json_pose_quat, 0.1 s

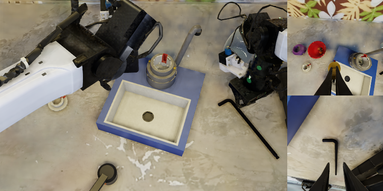R 333 -263 60, -7 -4 -100, 50 -87 0, 31. L 391 64 183, 66 5 -75, 6 -100 -1, 8. Camera 4 0 696, 48 0 -88, 0 -100 0
{"right": {"position": [0.333, -0.263, 0.060], "rotation": [0.012, 0.965, 0.259, -0.041], "gripper": 0.031}, "left": {"position": [0.391, 0.064, 0.183], "rotation": [0.015, -0.936, -0.027, -0.351], "gripper": 0.008}}

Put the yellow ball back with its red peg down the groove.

{"right": {"position": [0.333, -0.263, 0.059], "gripper": 0.032}, "left": {"position": [0.402, 0.015, 0.207], "rotation": [-0.027, -0.924, 0.045, -0.380], "gripper": 0.000}}
